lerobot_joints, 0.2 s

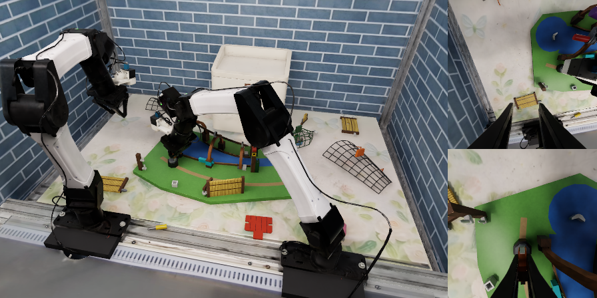R joints 59 132 110 -43 -3 -6, 277 164 67, 16 38 -91, 90 -43 -2, 12. L joints 7 79 77 -75 6 23, 272 326 209, 24 -7 -97, -27 -96 1, 41. Camera -467 -153 704, 77 15 -62, 20 -98 0
{"right_j1.pos": 59.2, "right_j2.pos": 132.5, "right_j3.pos": 110.0, "right_j4.pos": -43.2, "right_j5.pos": -3.0, "right_j6.pos": -6.0, "right_grip.pos": 13, "left_j1.pos": 7.2, "left_j2.pos": 79.2, "left_j3.pos": 77.1, "left_j4.pos": -74.7, "left_j5.pos": 6.0, "left_j6.pos": 22.6, "left_grip.pos": 44}

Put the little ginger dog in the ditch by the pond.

{"right_j1.pos": 59.9, "right_j2.pos": 134.2, "right_j3.pos": 112.3, "right_j4.pos": -41.6, "right_j5.pos": -1.3, "right_j6.pos": -3.3, "right_grip.pos": 10, "left_j1.pos": 7.2, "left_j2.pos": 79.2, "left_j3.pos": 77.1, "left_j4.pos": -74.7, "left_j5.pos": 6.0, "left_j6.pos": 22.6, "left_grip.pos": 45}
